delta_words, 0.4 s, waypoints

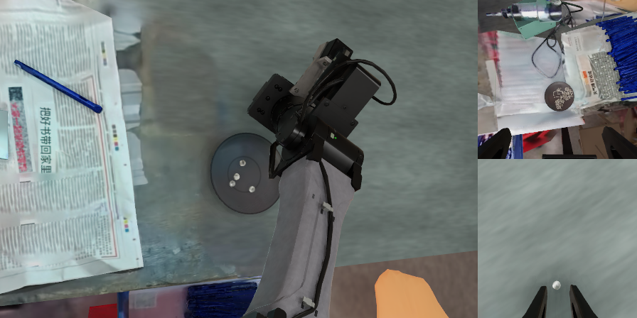R 367 690 200, 26 85 46, 87 0 -49, 26. L -443 406 -7, 5 90 44, 99 0 -11, 92. Camera 715, 39 91 14, 92 -40 0

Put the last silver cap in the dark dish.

R left 2 down 15 tipnear 1 L right 0
